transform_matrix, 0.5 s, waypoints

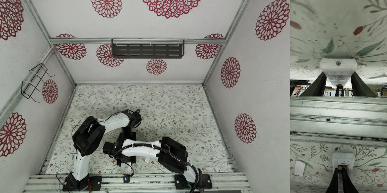R 98 57 37, -5 -7 -100, -7 99 -7, 9. L 203 65 18, -35 0 -94, 4 -100 -1, 49. Camera -107 -26 915, 62 -2 -78, -2 -100 1
right matrix: -0.996 -0.073 -0.054 0.098 -0.069 0.995 -0.072 0.057 0.059 -0.068 -0.996 0.037; gripper: 0.009
left matrix: 0.935 0.038 -0.353 0.203 0.041 -0.999 0.000 0.065 -0.353 -0.015 -0.935 0.018; gripper: 0.049

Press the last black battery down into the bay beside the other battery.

right matrix: -0.999 -0.053 0.002 0.098 -0.053 0.994 -0.093 0.057 0.003 -0.093 -0.996 0.032; gripper: 0.000
left matrix: 0.943 0.037 -0.332 0.206 0.040 -0.999 0.001 0.065 -0.331 -0.014 -0.943 0.016; gripper: 0.035
